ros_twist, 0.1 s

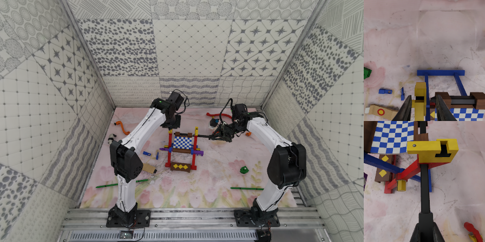R 359 -124 166, 8 69 -72, 99 -11 1, 16. L 405 108 212, 37 -4 -93, -11 -99 0, 33. Camera -118 57 881, 64 -1 -77, 0 -100 0

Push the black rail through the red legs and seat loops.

right_twist: {linear: {x: 0.000, y: 0.000, z: 0.000}, angular: {x: 0.00, y: 0.00, z: 0.00}}
right_gripper: {position: 0.000}
left_twist: {linear: {x: 0.000, y: 0.000, z: 0.000}, angular: {x: -0.05, y: -0.02, z: 0.03}}
left_gripper: {position: 0.034}
